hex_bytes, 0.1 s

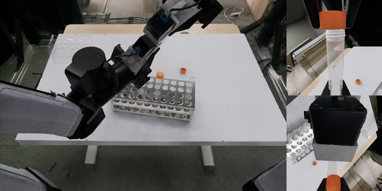R 53 251 355, -38 89 24, -70 -45 55, 20. L 24 332 381, 68 -4 73, 66 46 -59, 14. Camera 549, 0 81 59, 100 0 0

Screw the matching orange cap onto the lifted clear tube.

7F47F781280E80088EE66800800800800800800FFF
